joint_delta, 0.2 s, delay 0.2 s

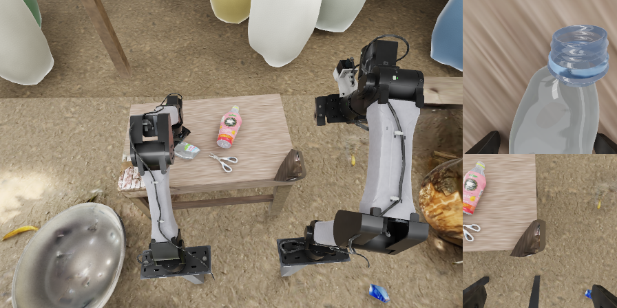R joints -14 77 99 -84 -6 -11, 276 -257 866, 48 0 -88, -2 -100 -2, 92. L joints 0 133 93 -40 -11 -53, 461 245 512, 14 21 -97, 80 -60 -1, 81. Camera -135 32 1394, 52 -2 -86, -8 -100 -2

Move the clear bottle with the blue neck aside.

L500500500502502500487
